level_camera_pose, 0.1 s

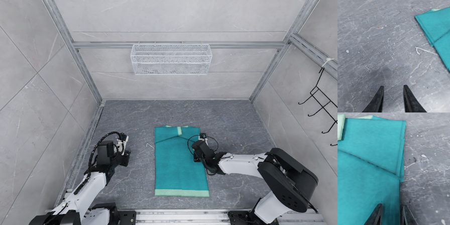R 180 777 367, 0 75 66, 100 -1 2, 28. L -221 729 339, 18 71 68, 96 0 -26, 30. Camera 799, 0 77 64, 100 0 0
R545694342500575566600499502028 L445682335518571568596500474030

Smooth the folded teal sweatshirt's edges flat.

R546695341499575566600500502023
